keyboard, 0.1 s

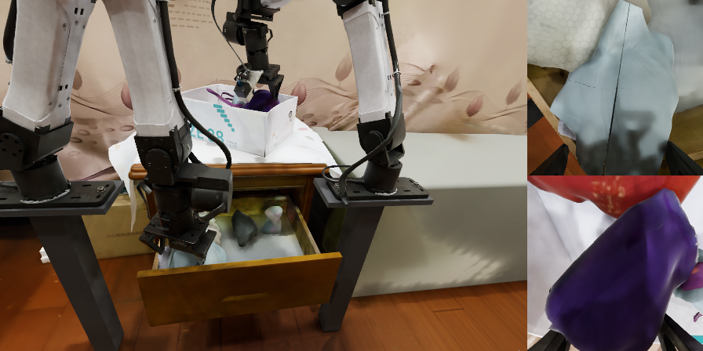R 9 161 773, 17 94 29, -88 2 47, 73. L -145 405 374, -3 99 11, 97 5 -22, 86. Camera 523, 3 49 87, 100 -6 0

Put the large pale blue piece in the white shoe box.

R> z16 L> x5
